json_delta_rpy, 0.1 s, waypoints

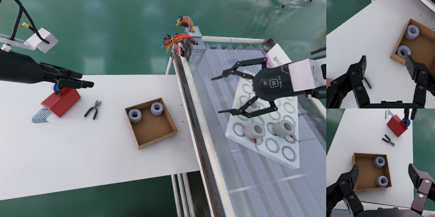R 337 -208 426, 12 79 -61, 89 18 42, 83. L 498 178 273, 39 -58 -72, -69 -70 19, 66. Camera 147 -4 717, 46 -18 -87, -9 -98 15

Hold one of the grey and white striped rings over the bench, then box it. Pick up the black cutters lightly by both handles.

{"right": {"position": {"x": -0.9, "y": -19.3, "z": -4.7}, "rotation": {"roll": -5.6, "pitch": -2.8, "yaw": 3.1}}, "left": {"position": {"x": 17.1, "y": 13.4, "z": -27.2}, "rotation": {"roll": 4.6, "pitch": 1.9, "yaw": 4.1}, "grip": 0.67}}
